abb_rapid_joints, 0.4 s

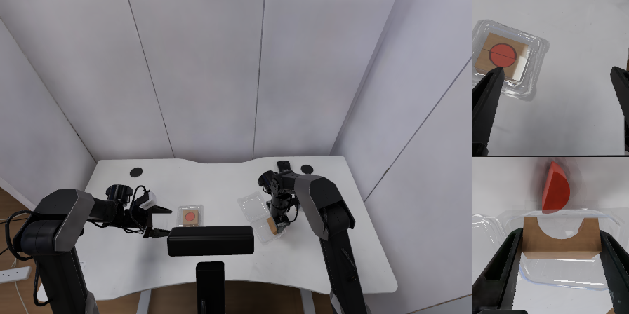R joints 23 131 -94 49 -4 98, 355 -184 53, -5 -2 -100, -97 -25 5, 60. L joints 1 112 -50 4 -59 56, 324 190 133, 16 -85 -50, -92 -31 23, 88. Camera -46 -36 891, 66 0 -75, 0 -100 0
T_ROB_R: MoveAbsJ [23.3,131.4,-94.0,49.1,-4.0,98.5], vmax, fine, tool0;
T_ROB_R: g_MoveTo 60.0;
T_ROB_L: MoveAbsJ [0.7,112.1,-49.7,4.4,-58.7,55.5], vmax, fine, tool0;
T_ROB_L: g_MoveTo 87.8;

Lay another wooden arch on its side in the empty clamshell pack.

T_ROB_R: MoveAbsJ [23.3,130.5,-95.1,48.5,-4.0,98.4], vmax, fine, tool0;
T_ROB_R: g_MoveTo 53.3;
T_ROB_L: g_MoveTo 88.3;
